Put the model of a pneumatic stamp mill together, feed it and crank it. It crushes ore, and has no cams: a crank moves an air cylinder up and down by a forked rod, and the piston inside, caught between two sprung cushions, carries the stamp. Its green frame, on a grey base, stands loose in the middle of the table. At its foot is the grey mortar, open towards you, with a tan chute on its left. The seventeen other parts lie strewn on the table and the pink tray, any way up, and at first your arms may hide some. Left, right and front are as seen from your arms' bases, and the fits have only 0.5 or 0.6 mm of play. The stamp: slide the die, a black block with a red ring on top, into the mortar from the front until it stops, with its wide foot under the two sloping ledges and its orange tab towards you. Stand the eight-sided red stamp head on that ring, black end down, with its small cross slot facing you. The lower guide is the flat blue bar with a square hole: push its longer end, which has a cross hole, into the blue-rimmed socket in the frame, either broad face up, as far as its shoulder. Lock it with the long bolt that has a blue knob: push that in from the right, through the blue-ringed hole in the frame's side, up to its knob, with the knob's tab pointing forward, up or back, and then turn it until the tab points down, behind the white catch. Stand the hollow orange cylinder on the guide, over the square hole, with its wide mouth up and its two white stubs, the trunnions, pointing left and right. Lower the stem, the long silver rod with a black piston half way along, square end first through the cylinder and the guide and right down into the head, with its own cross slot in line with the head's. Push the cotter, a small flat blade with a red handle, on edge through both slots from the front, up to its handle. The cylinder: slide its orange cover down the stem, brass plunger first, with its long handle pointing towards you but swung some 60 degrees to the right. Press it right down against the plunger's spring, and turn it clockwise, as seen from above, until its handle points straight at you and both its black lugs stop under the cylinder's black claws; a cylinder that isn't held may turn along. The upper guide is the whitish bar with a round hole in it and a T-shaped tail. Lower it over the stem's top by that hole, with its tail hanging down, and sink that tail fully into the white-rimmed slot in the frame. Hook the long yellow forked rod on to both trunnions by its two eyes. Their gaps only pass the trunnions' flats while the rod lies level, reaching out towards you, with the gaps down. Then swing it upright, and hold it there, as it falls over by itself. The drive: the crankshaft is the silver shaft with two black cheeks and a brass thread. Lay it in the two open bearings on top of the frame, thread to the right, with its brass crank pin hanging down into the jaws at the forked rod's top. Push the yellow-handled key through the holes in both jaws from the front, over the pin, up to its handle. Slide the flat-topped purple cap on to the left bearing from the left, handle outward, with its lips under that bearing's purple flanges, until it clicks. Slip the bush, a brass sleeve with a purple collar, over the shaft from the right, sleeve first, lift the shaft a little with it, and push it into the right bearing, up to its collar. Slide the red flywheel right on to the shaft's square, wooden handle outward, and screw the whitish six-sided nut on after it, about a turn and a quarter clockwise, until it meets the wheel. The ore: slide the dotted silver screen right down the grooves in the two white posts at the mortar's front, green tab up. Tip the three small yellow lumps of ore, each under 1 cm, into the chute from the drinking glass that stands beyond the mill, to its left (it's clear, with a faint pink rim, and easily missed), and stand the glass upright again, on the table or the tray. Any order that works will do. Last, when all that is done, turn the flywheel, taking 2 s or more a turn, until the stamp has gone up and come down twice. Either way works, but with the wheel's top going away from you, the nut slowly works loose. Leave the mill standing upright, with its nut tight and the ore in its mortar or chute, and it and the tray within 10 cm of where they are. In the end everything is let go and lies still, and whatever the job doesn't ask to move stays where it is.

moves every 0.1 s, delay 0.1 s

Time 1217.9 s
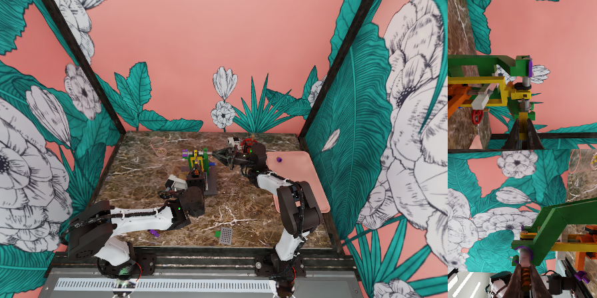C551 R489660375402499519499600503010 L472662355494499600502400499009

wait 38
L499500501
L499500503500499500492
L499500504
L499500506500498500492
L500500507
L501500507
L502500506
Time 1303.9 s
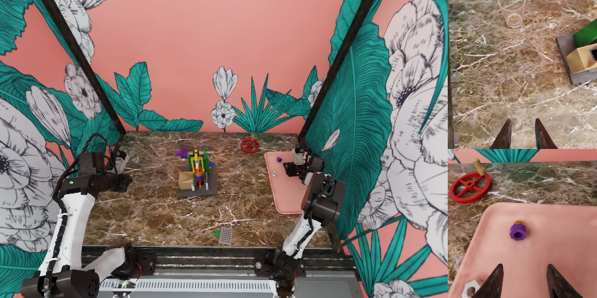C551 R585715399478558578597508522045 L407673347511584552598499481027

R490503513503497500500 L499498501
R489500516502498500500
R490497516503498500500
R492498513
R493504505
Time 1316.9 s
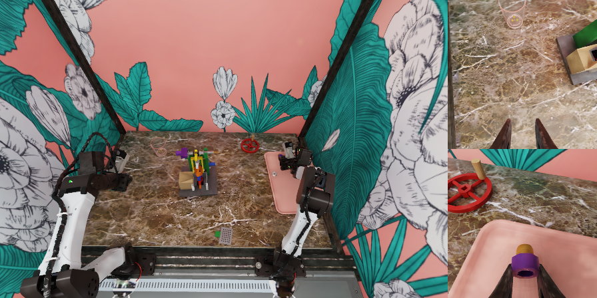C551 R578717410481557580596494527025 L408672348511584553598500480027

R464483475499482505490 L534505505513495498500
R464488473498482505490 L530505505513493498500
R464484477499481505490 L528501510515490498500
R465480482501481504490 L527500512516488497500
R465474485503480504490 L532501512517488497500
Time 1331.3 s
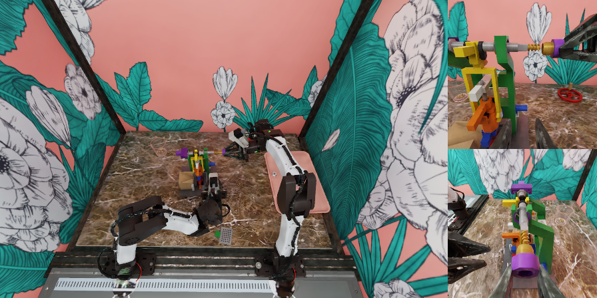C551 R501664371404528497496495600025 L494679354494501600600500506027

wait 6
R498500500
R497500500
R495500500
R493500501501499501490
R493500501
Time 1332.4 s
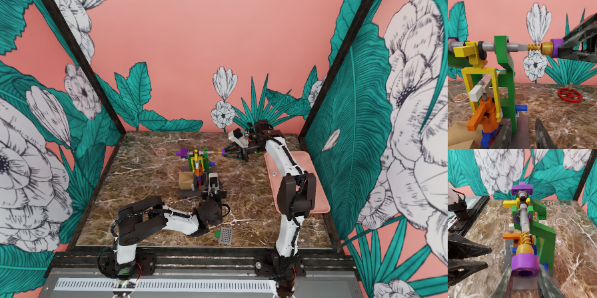C551 R500664371404528497496497600025 L494679354494501600600500506027

R493500502
R495500502
R497499502
R499499502
hold
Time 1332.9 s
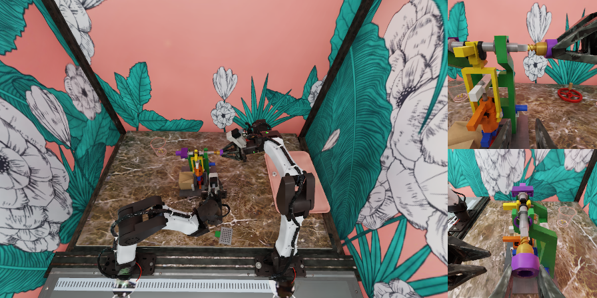C551 R498664371404527496495497600025 L494679354494501600600500506027

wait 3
R496500501
R493500500
R490500500
R489499500
R489499501
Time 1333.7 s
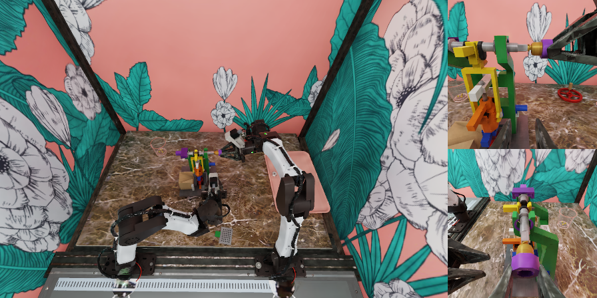C551 R496664370404527496495496600025 L494679354494501600600500506027

R489500501
R492501502
R493501503
R493501504502502498490
R494502504502502498490
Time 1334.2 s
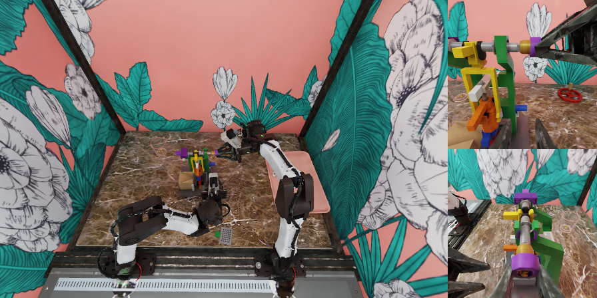C551 R492663369403525495494497600025 L494679354494501600600500506027

R493502503502502498490
R493502504502502497490
R495502505502502497490
R497501505503502497490
R499501505503502497490
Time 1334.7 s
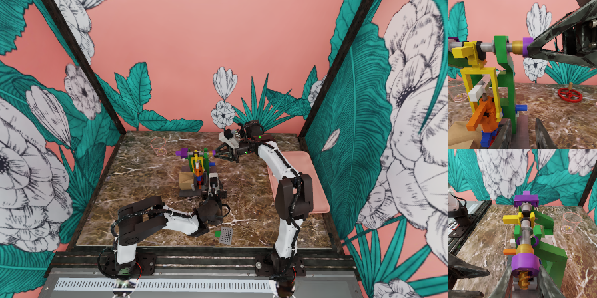C551 R490663369403525494493497600025 L494679354494501600600500506027

R499501505503502497490
R499501505503502497490
R499501505503502497490
R499501505503502497490
R499501505503502497490
R500501505502502498490
R500500504502502498490
R500500504
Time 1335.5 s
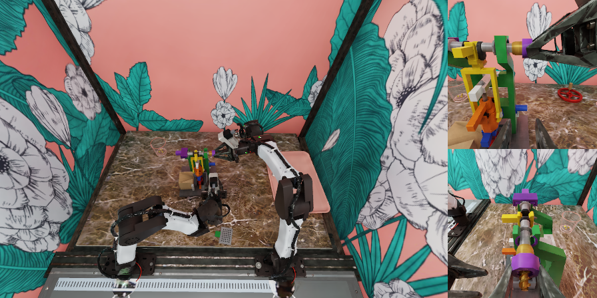C551 R490664369404526495494496600025 L494679354494501600600500506027

R500500503
R500500503
R500500502
R500500502
R500500502
R500500502
R500500502
R501500502
hold
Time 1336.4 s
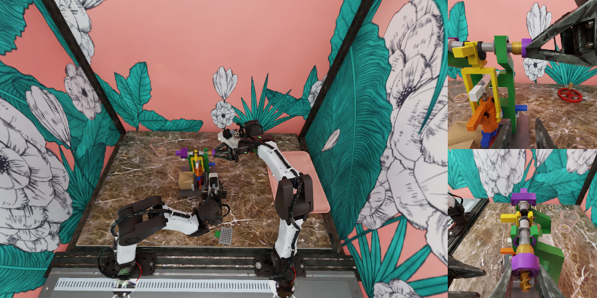C551 R490664370404527496495495600025 L494679354494501600600500506027

hold
R500500501
R499499500
R499498500
R498498499
R498498499
R499498499
R499498499
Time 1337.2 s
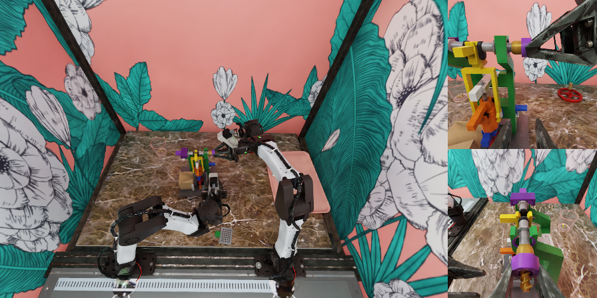C551 R490664370404528497496496600025 L494679354494501600600500506027

R499499499
R499499499
R499499499
R499498499
R499499499
R499498499
R499499499
R499499499
R499499499
R499499499
R499499499
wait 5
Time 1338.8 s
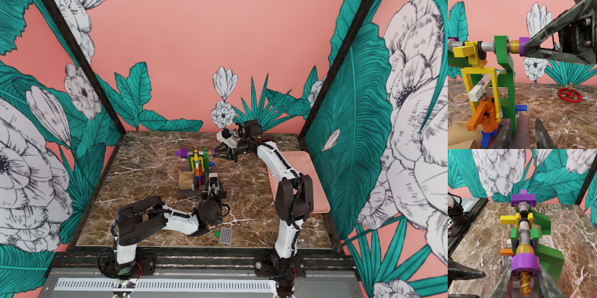C551 R489663370404528497495495600026 L494679354494501600600500506027

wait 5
R499500500
R498500500
R496500500
R494500499
R493500499
R493500499
R494501499
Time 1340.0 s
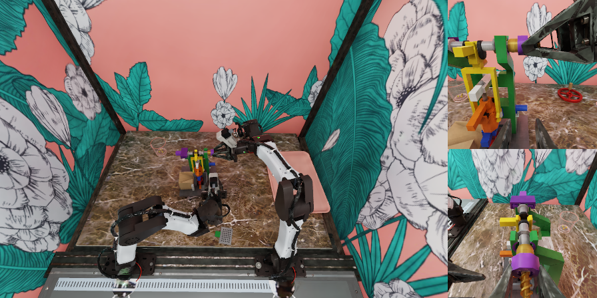C551 R488663370404527497496496600026 L494679354494501600600500506027

R496501499
R497501500
R497501499
R497501499
R497501499
R497501499
R497501499
R497501499
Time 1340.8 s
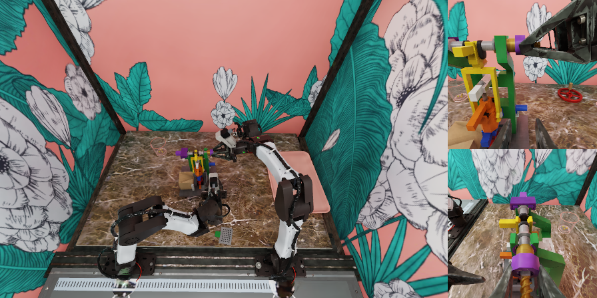C551 R487663370404527497496496600026 L494679354494501600600500506027

hold
hold
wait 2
R498500500
R495500500500499499490
R493500499
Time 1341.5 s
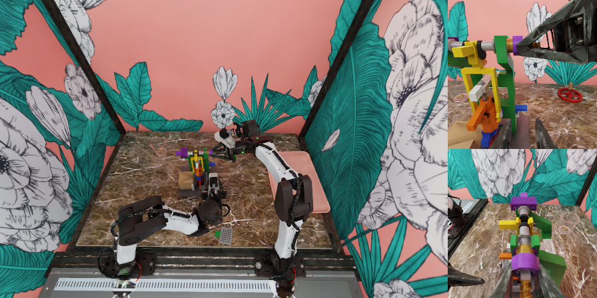C551 R487663369404528497496495600026 L494679354494501600600500506027

R492500500
R492500500
R494500500
R496500500
R497500500
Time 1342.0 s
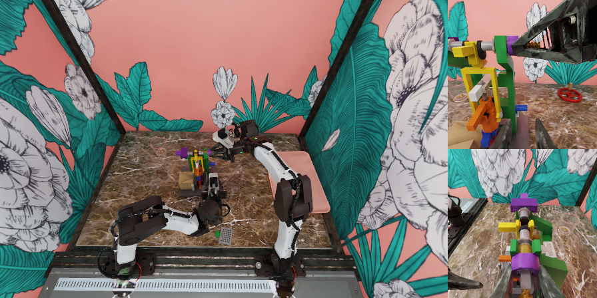C551 R485663369404528497495494600026 L494679354494501600600500506027

R497500500
R497500500
R497500500
R498500500
hold
hold
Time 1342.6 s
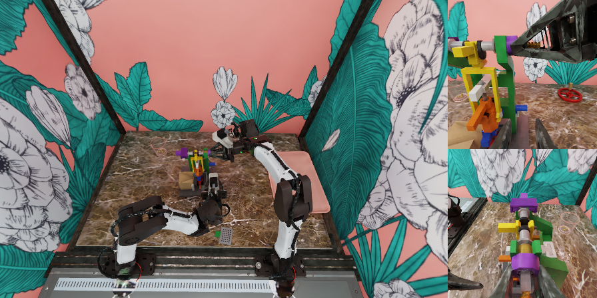C551 R485663369404529497496494600026 L494679354494501600600500506027

hold
hold
hold
hold
hold
hold
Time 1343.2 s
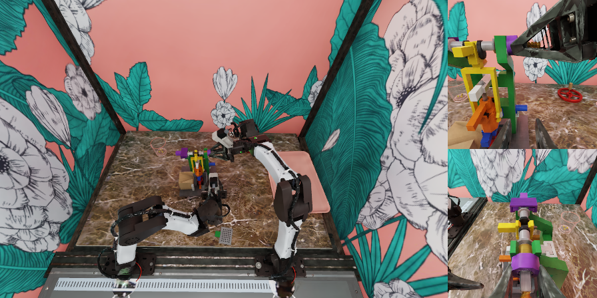C551 R485663369405530497496495600026 L494679354494501600600500506027

hold
R499500500500499501515
R500500500500500500515
R500500500500500500514
R503502502
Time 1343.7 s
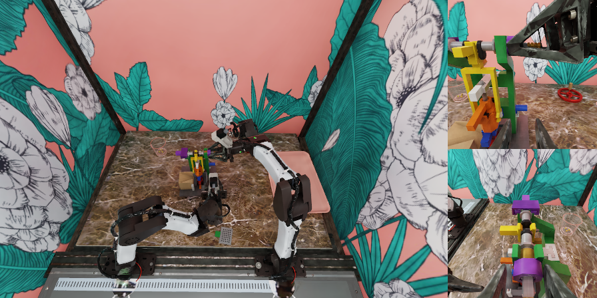C551 R484662368404528495494495600039 L494679354494501600600500506027

R505503504
R506503505
R506504504
R506504505
R506504505500503498500
R506504504500503498500
R506504504500503498500
R506504504500503498500
R506504505500503498500
R506504504500503498500
R505504504500503498500
R512503504
R518502504499502498500
R527499505499502498500
R534496505499502498500
R537497504498502498500
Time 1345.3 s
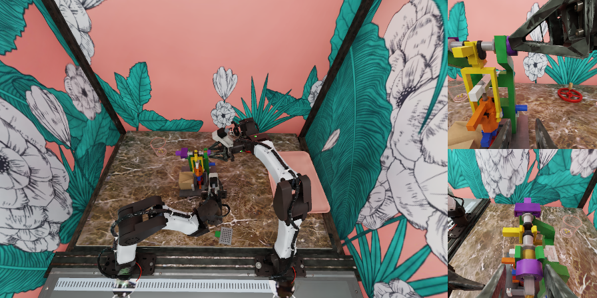C551 R486660369404528495493493600040 L494679354494501600600500506027

R534501501497502498500
R528504498496501498500
R523505497495500498500
R520504498496500499500
R519504498496501499500
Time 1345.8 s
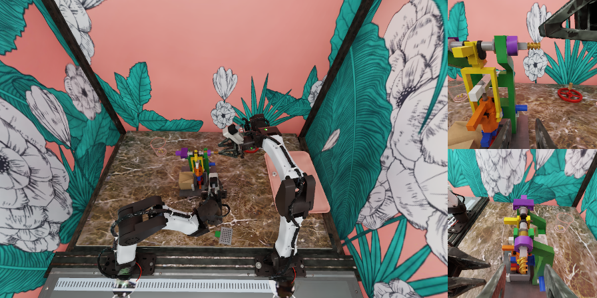C551 R495657370404529497494492599040 L494679354494501600600500506027

R518505498496501499500
R517504499496501499500
R516503500496501499500
R516504499496501499500
R514505498495502499500
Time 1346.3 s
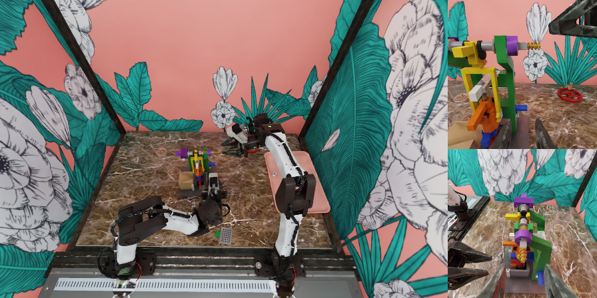C551 R499657371404529496493491599040 L494679354494501600600500506027

R512505498495502499500
R510505499496502499500
R509505499496501499500
R509505499496501499500
R509504499496502499500
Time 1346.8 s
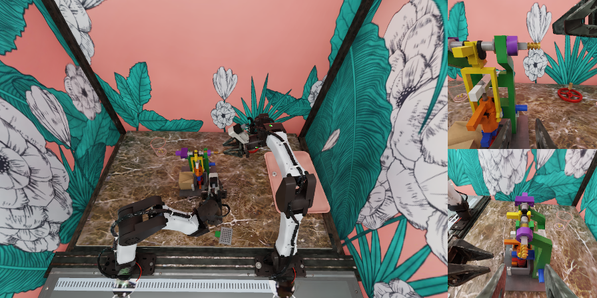C551 R500657370404529496493491599040 L494679354494501600600500506027

R509505500496502499500
R508505500496502499500
R508505500496502499500
R509505500496502499500
R509505500496502499500
R508505500496502499500
R508505500496502499500
R509505500496502499500
R508505500496502499500
R509505500496502499500
R509505500496502499500
R509505500496502499500
R509505500496502499500
R508505500496502499500
R507505500496502499500
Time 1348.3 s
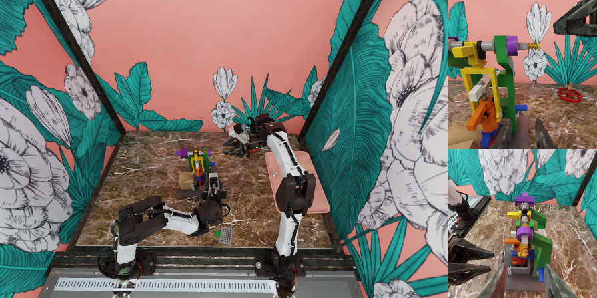C551 R501657370404529496493492599040 L494679354494501600600500506027

R504505499497501499500
R502504498497501499500
R502504498
R505507500498503497492 L490501499497502501500
R508509502499506495492 L480503499494503503500
R513517511497512492495 L467502497490503504500
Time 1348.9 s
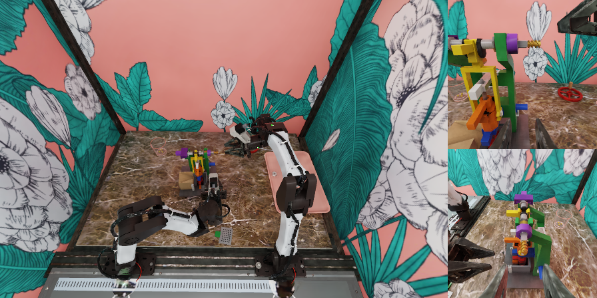C551 R502657371404529497494493600037 L493679354494501600600500506027

R518520519497517489500 L460497496487503501500
R515511518500514490500 L470498498490502500500
R517514524499517489500 L470506497488503501500
R518519529498519488500 L469514496486503504500
R516518523498517489500 L473513496488503504500
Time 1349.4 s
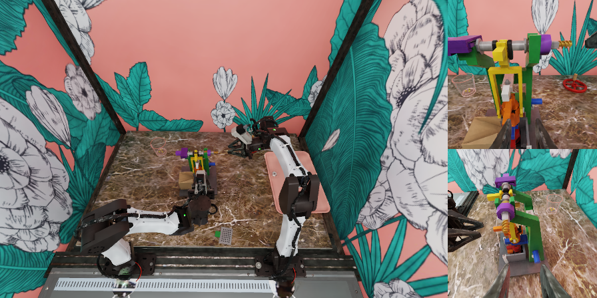C551 R505665376407537507508500600032 L481678353499514599600502501027

R516522524497517489500 L473506496489502502500
R516526525496516489500 L474507496489502502500
R517533527494517489500 L469509495488502503500
R515527523496514491500 L475507496490501502500
R516535525494515490500 L473506494489502502500
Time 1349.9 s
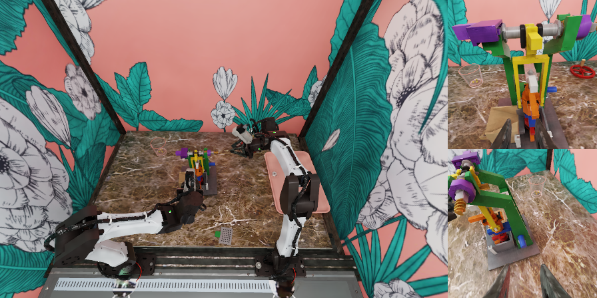C551 R508672384414547519524505597032 L471678352500526596600504499027

R517541528493517488500 L470507493487503502500
R518543528493517488500 L466506493487502502500
R519535532495519488500 L463497494487503501500
R519524536498520488500 L462494494486505502500
R518515539501520488500 L461490494485506502500
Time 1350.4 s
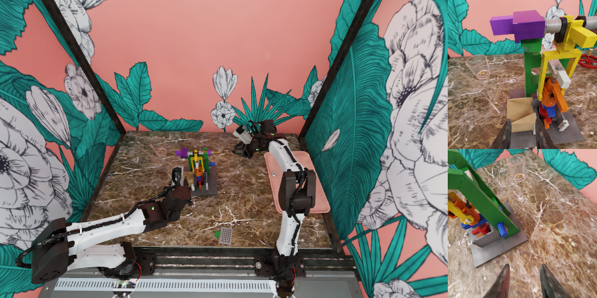C551 R511683392422557527539510591032 L459677351502539592600504496027

R517514539501519488500 L461487492485506501500
R516514537501519488500 L463487492485507501500
R516516535500518488500 L462489491485508501500
R517520532499519488500 L461493489484509502500
R516521532499519488500 L462494488483510502500
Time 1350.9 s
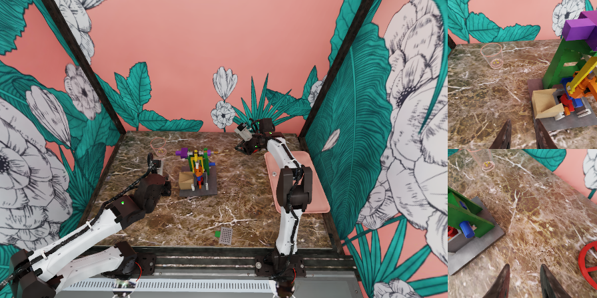C551 R516690403436567538557509582032 L440673351504554584600502495027

R516522530498518488500 L465494488484511502500
R516524527496518488500 L466496488483512502500
R517526522494518487500 L467498489482513502500
R516525515493517488500 L474499490484513501500
R519527518492519486500 L476498490485514500500
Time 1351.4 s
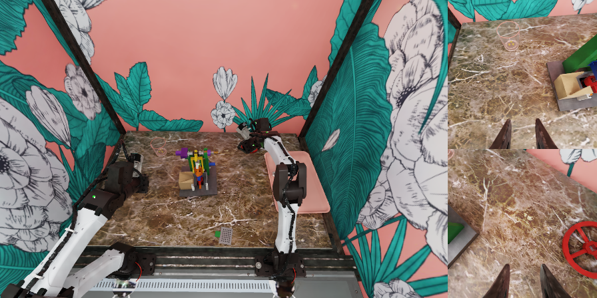C551 R520700412451576542572507569032 L421672350504572569600502493027

R521529525493522484500 L475497490486514500500
R522528529494523483500 L477493491488513500500
R523527528495523484500 L481491492491512500500
R521525522495520486500 L491494492494511500500
R519522519497517487500 L496496493496509499500
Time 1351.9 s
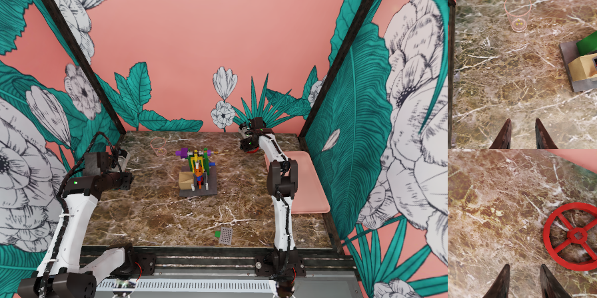C551 R525711421472586542585503552032 L408672349508584554599499486027

R514515512498512490500 L500495495498507499500
R508510512502508493500 L501494498500505500500
R504506514505505495500 L502492499502504500500
R501503518507504496500 L502492500502502500500
R500503520508503496500 L501492501
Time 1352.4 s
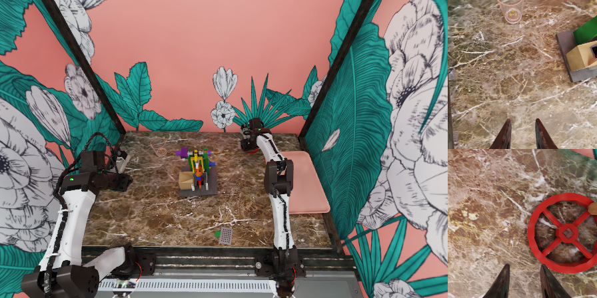C551 R528717425481589541590499543032 L407673347512586549598498480027

R500503521508503496500 L501492501
R500500520508503497500 L500492501
R501496515507503497500 L500492502503501500500
R503495510505502497500 L500493502504500501500
R503495507504502497500 L500493502504500501500
